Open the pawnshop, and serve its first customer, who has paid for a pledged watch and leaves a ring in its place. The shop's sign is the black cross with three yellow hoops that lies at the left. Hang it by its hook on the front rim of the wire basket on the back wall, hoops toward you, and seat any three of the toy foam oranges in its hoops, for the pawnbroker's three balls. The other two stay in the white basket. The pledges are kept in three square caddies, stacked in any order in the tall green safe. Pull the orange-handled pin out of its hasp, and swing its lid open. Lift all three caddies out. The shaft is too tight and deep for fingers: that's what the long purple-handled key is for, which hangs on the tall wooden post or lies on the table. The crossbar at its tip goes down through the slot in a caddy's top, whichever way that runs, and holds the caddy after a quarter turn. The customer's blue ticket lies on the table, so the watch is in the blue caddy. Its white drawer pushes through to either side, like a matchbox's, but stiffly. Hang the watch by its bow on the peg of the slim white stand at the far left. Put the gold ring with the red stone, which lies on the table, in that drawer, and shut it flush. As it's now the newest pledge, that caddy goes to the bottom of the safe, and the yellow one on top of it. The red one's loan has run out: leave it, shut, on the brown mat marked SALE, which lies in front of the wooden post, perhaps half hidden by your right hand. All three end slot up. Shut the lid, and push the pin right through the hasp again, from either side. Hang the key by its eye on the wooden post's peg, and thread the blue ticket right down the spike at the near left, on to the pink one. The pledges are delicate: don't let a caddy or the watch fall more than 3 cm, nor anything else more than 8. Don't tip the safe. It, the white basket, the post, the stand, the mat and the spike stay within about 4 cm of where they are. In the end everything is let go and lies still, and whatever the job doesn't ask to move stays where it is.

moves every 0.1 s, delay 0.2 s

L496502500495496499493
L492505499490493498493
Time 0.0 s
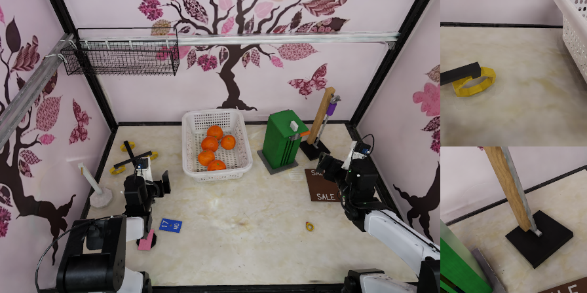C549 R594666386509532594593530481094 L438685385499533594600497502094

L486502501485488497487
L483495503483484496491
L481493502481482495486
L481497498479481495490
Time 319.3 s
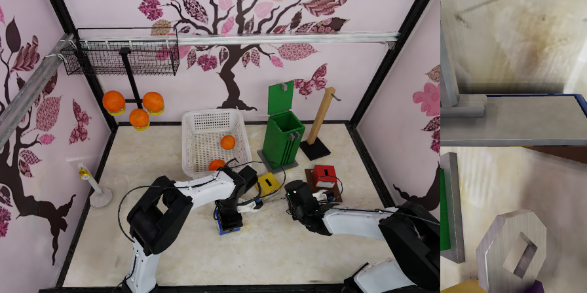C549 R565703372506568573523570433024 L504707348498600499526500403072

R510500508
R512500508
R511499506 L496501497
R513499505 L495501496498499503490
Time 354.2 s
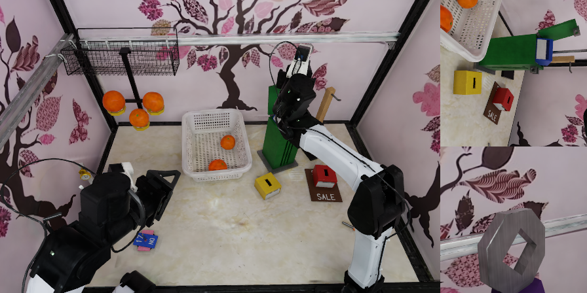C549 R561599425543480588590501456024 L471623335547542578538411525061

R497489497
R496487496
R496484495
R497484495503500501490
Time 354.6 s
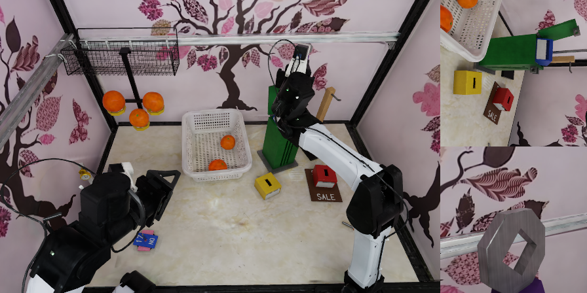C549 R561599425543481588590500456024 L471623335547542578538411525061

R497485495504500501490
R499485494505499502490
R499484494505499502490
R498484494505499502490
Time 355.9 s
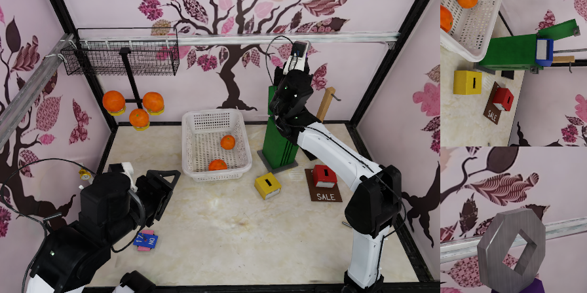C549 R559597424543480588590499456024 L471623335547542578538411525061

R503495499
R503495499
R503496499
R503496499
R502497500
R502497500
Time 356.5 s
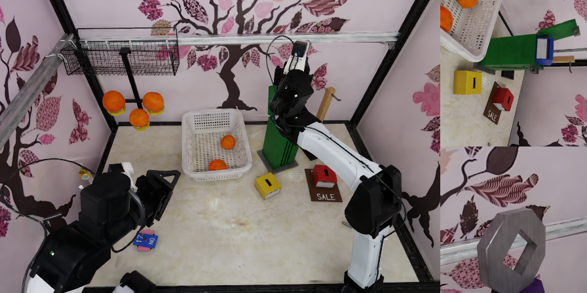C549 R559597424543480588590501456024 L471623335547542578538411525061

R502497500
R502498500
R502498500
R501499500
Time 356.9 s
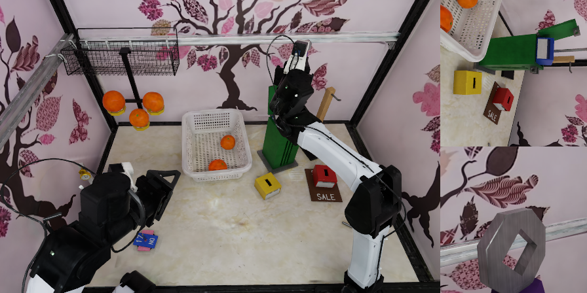C549 R559596424543480588590501456024 L471623335547542578538411525061

R501499500
hold
R502500500
R504501501
R505503501
R507505502
R507507502
R506510502
R505512502
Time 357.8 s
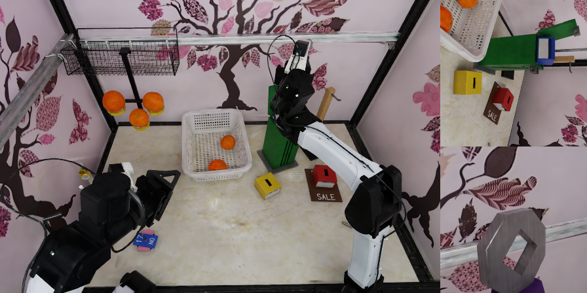C549 R560596424544479587589502455024 L471623335547542578538411525061

R504512502
R504510501
R504510500
R505510500
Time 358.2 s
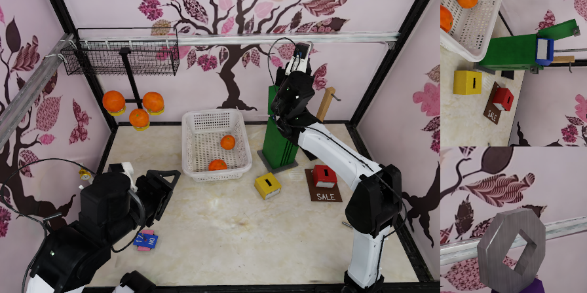C549 R561598425544479587589502455024 L471623335547542578538411525061

R506510501
R506511502
R507512503498499498490
R506512503497499498490
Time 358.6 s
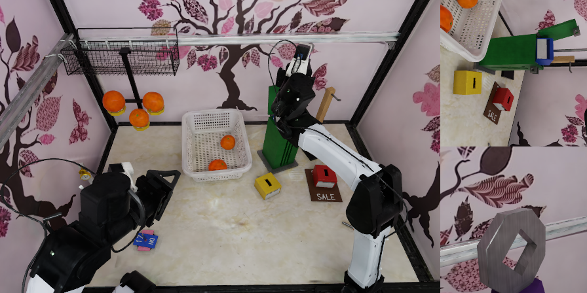C549 R561598424544478587589503455024 L471623335547542578538411525061

R505512503497499498490
R503511502497498498490
R503511502497499498490
R503511502496499498490
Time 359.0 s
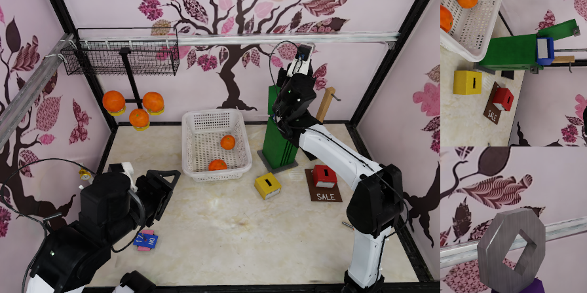C549 R562598425544477587589504455024 L471623335547542578538411525061

R503511502496499498490
R503510502496499498490
R501508502497499499490
R500506502
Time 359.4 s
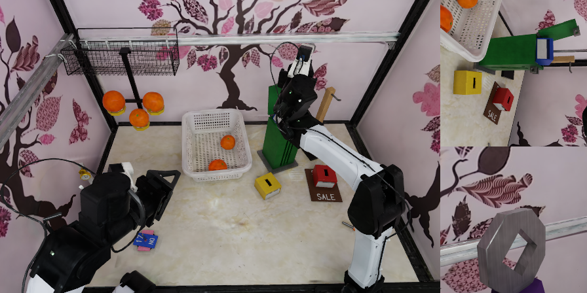C549 R563599425544478587590502456024 L471623335547542578538411525061

R499506502
R499505501
R499504501
R499503500
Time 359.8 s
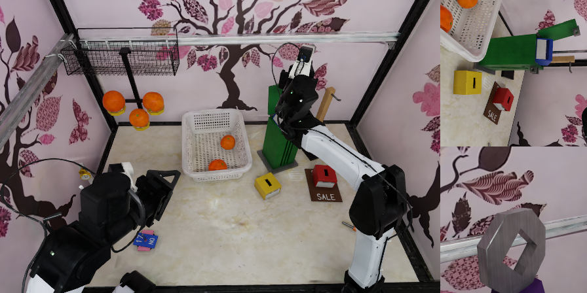C549 R563600425543478588590502457024 L471623335547542578538411525061

R499503500
R500502500
hold
hold
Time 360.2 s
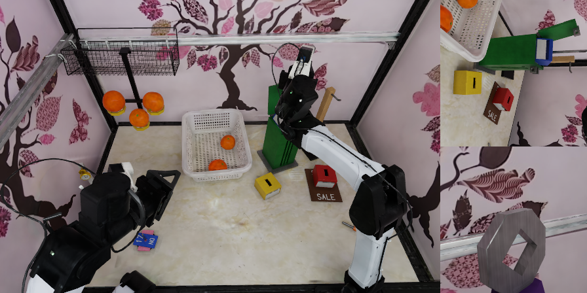C549 R563600425542479588590502457024 L471623335547542578538411525061

R500500499
R501498498
R501496497
R502495496501501500490
R503493495
R503491494
R501491494
R499491494500501500490
R497491496
R496491496499501499490
R494488495
R493486495
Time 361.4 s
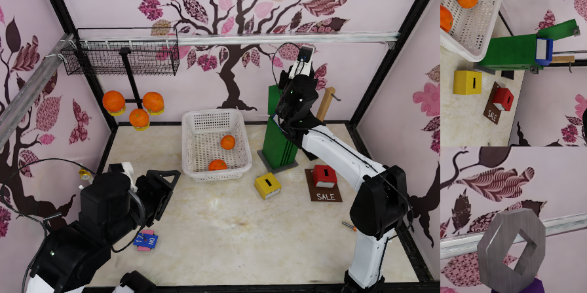C549 R563600425542480588590501457024 L471623335547542578538411525061

R493485495
R494486495
R495489497
R496491498
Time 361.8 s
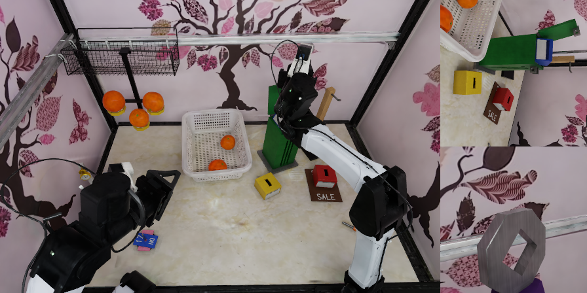C549 R561598424542480589590501457024 L471623335547542578538411525061

R497490498
R497490498
R497490498
R498491498
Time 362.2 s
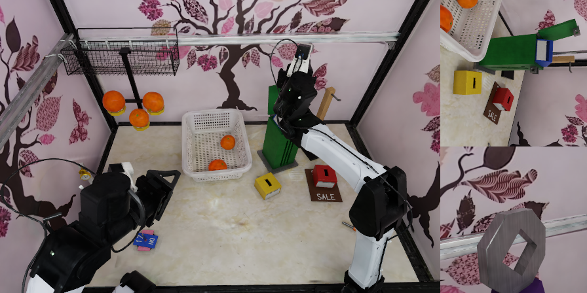C549 R561598424542481589590500457024 L471623335547542578538411525061

R499495499
hold
hold
hold
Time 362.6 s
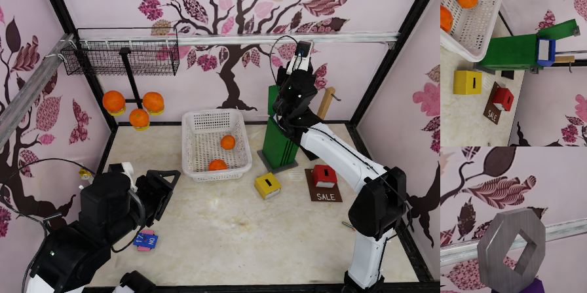C549 R560596423543480588590501456024 L471623335547542578538411525061

hold
R500498500
R500498500
R506501502499499504490
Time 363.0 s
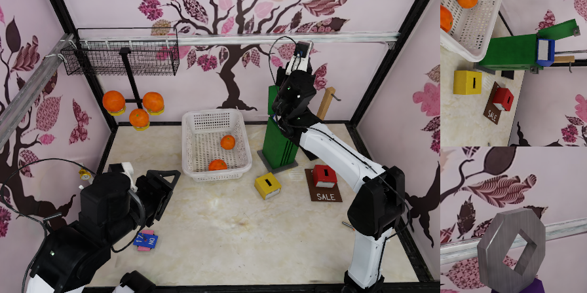C549 R560596423543480588590500456024 L471623335547542578538411525061

R512503505498499507490
R517505507497499509490
R521506508496499511490
R524507509496499512490
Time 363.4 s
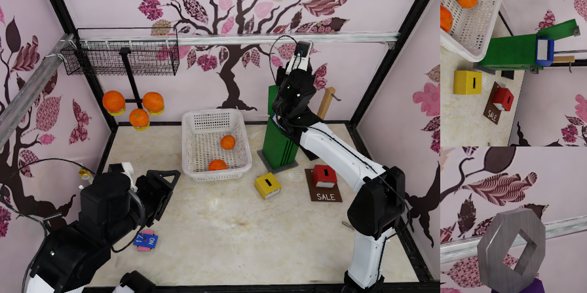C549 R561597424543482588590502457024 L471623335547542578538411525061

R524507509496498512490
R522508509496498513490
R521508509496498513490
R520509508496498513490
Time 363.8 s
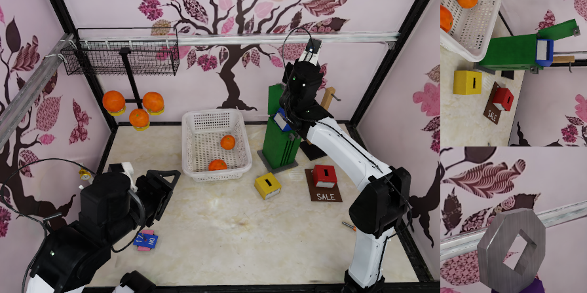C549 R568598427545490588589509455024 L471623335547542578538411525061

R520512509495498513490
R519517511494498513490
R520518511494499513490
R519519510494499513490
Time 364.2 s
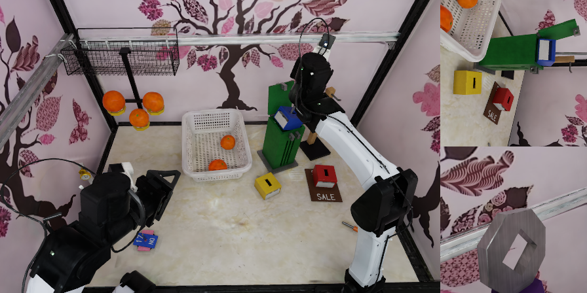C549 R573598428546497589588517456024 L471623335547542578538411525061

R519518509495499513490
R519517508495499513490
R519516507496500513490
R515514505496501510490
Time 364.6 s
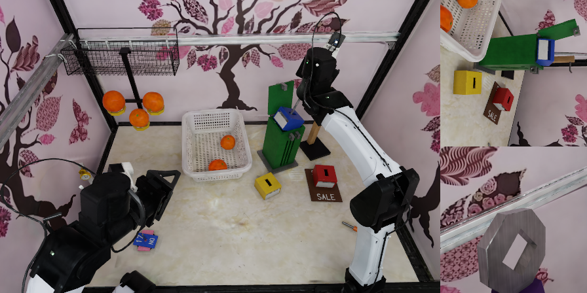C549 R578601431544505589587523456024 L471623335547542578538411525061

R514515504497501509490
R513514504497501508490
R514513504498501508490
R514510503498502507490
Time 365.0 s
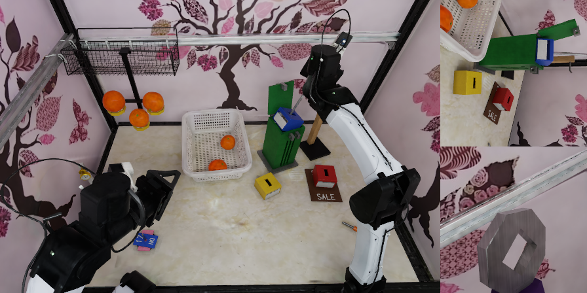C549 R580603432543511590585528456024 L471623335547542578538411525061

R512510503499502505490
R511509502499502504490
R511510502499502503490
R512511502499502503490
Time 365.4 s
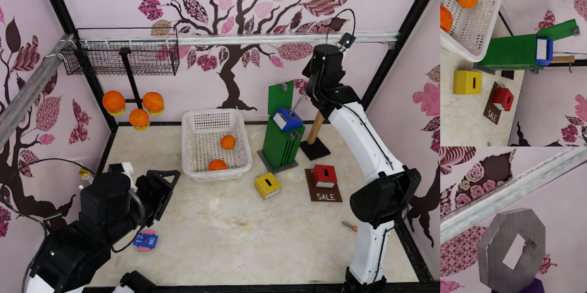C549 R582604433542513590585530456024 L471623335547542578538411525061

R513511502499503503490
R514512502499503503490
R515512502499503503490
R515512502499503502490
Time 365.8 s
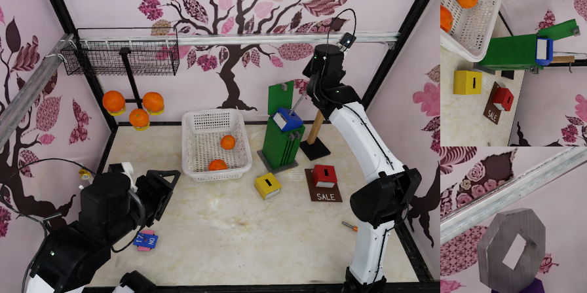C549 R582604433541513590585531457024 L471623335547542578538411525061

R514511501499503502490
R512510501499503502490
R511509500499503502490
R511509500499503502490
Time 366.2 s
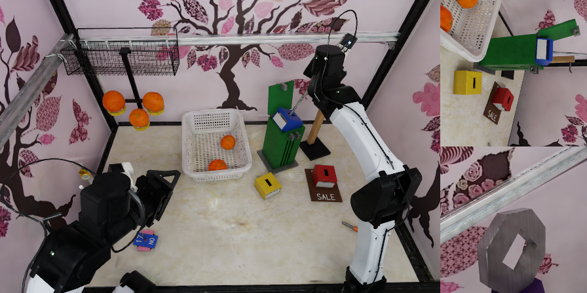C549 R583605434541513590585531457024 L471623335547542578538411525061

R511509500499503502490
R510508499499503501490
R505505498
R501501497
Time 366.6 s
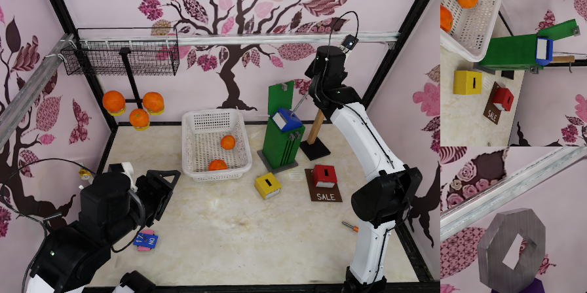C549 R585607435543514589583532455024 L471623335547542578538411525061

R500497496
R500497496
R500497497
R499497497
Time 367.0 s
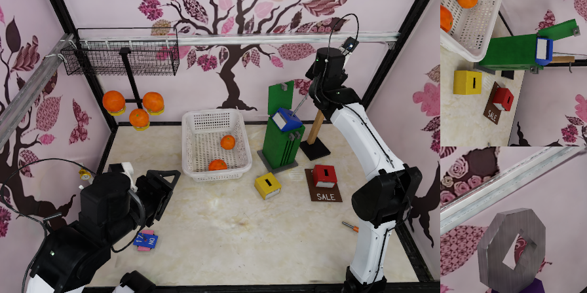C549 R586608435544514589583532454024 L471623335547542578538411525061

R499498498
R499499498
hold
hold
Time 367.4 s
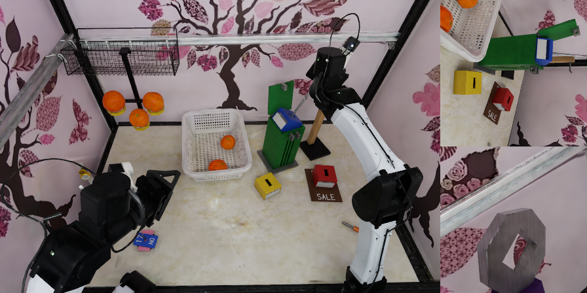C549 R586607434544514589583532454024 L471623335547542578538411525061

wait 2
R500499500
R500498500
R500497500
R500495500
R500493500
R500491500
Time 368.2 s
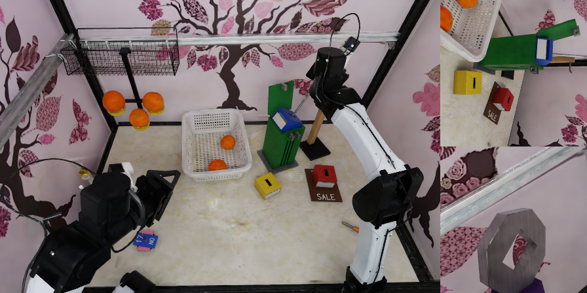C549 R586607434544515589583532454024 L471623335547542578538411525061

R499491500
R499490501
R498490502
R498490502
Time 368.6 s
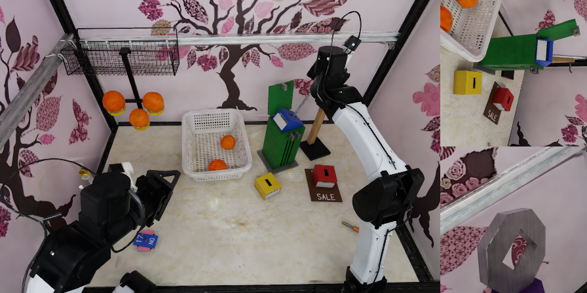C549 R586606433544515589583532454024 L471623335547542578538411525061

R494490502502500498490
R490491502502500495490
R485491501503500493490
R482489500504500491490
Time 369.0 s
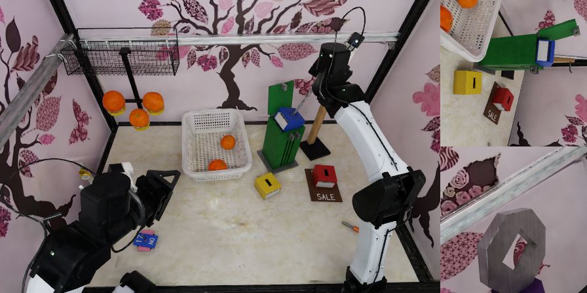C549 R586603432544514589583532454024 L471623335547542578538411525061

R481489499505500491490
R482488497506500490490
R484484494507500490490
R485478492508500491490
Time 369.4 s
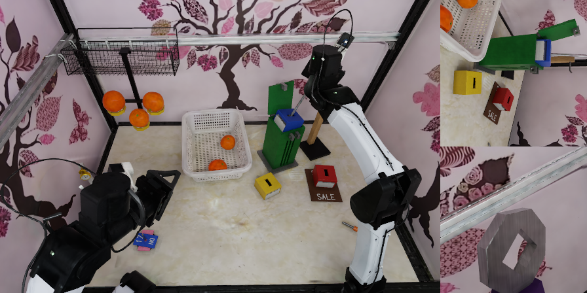C549 R580604432544510589586525455024 L471623335547542578538411525061

R487473490509501491490
R487473489509501491490
R486474488509501491490
R485474488509501491490
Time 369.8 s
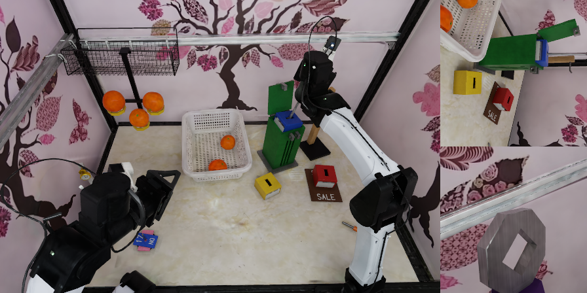C549 R575604431544504590588518456024 L471623335547542578538411525061

R485475488509501491490
R484475488509501492490
R485476488509501492490
R484476488509500492490
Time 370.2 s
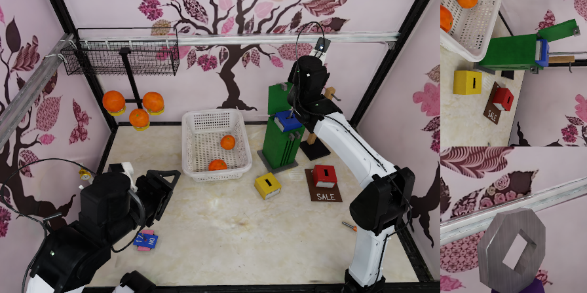C549 R570602429544497590589511457024 L471623335547542578538411525061

R485477488509500492490
R486478488509500493490
R488479489509500494490
R490480490508500495490
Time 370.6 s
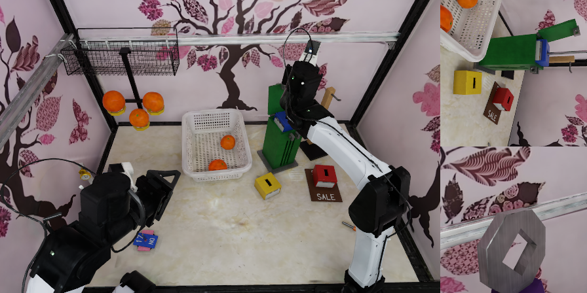C549 R565601427543490590590505457024 L471623335547542578538411525061

R491481490507500496490
R491482491507499496490
R490484492506499496490
R492485493506499496490
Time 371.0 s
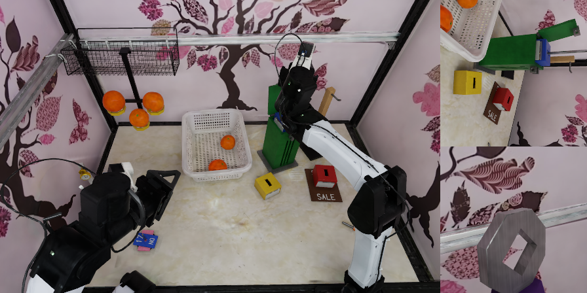C549 R562600426544485589590502456024 L471623335547542578538411525061

R494486493505499498490
R496487495504499499490
R497488495504499499490
R497487496504499499490
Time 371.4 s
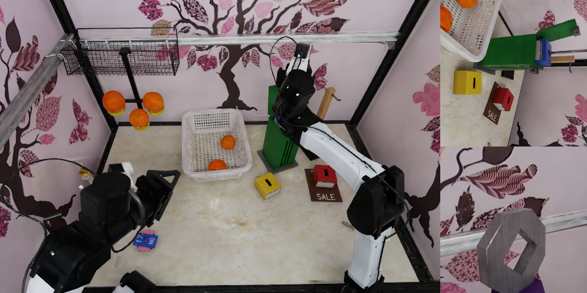C549 R561599425543483589590501456024 L471623335547542578538411525061

R497488496504499499490
R497489496503498500490
R498491497503498500490
R499492498
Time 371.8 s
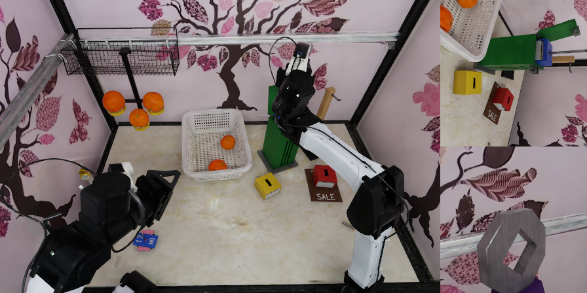C549 R560598424543481588590500456024 L471623335547542578538411525061

R499495499
R498498501
R497500502
R498501502
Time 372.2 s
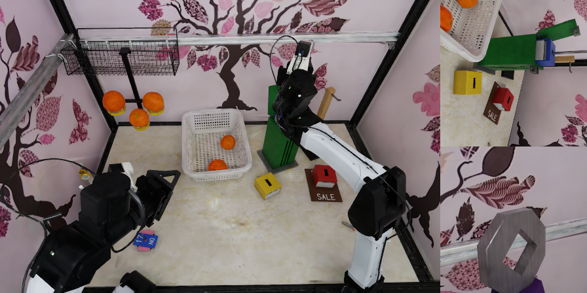C549 R561596423543480588590501456024 L471623335547542578538411525061

R498502502
R499502502
R500502501
R500502501
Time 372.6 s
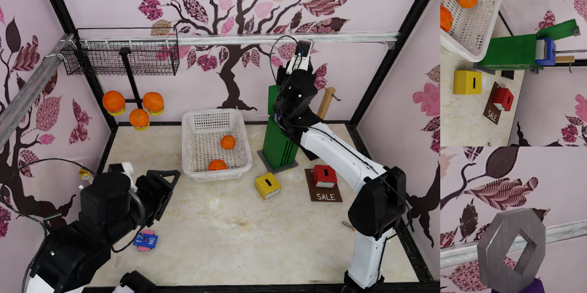C549 R560595423542479588591501458024 L471623335547542578538411525061

R500502501
R500502501
R500502501
R500505501
R500509501500501501490
R499513501
R499515500
R499517500
R499517499
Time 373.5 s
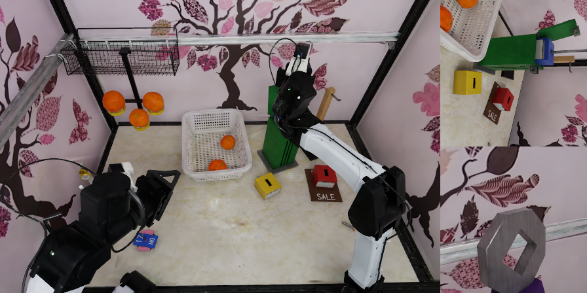C549 R560598424542480589591500458024 L471623335547542578538411525061

R500523498
R500528498503502502490
R501534497503502502490
R501535497503502503490
